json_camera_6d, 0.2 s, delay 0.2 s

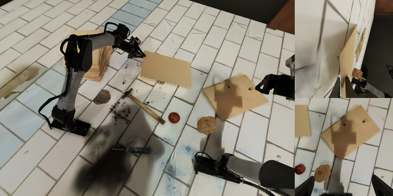R 450 -27 491, 11 2 99, 96 25 -11, 92. L -25 -270 874, 87 34 34, 46 -39 -80, 7. Camera 721, 2 -47 -88
{"right": {"position": [0.450, -0.027, 0.491], "rotation": [0.251, -0.968, -0.009, 0.962, 0.250, -0.111], "gripper": 0.092}, "left": {"position": [-0.025, -0.270, 0.874], "rotation": [0.141, -0.856, 0.498, 0.464, -0.387, -0.797], "gripper": 0.007}}

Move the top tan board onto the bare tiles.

{"right": {"position": [0.450, -0.027, 0.491], "rotation": [0.251, -0.968, -0.010, 0.962, 0.250, -0.111], "gripper": 0.092}, "left": {"position": [-0.036, -0.252, 0.925], "rotation": [0.088, -0.868, 0.488, 0.632, -0.331, -0.701], "gripper": 0.006}}
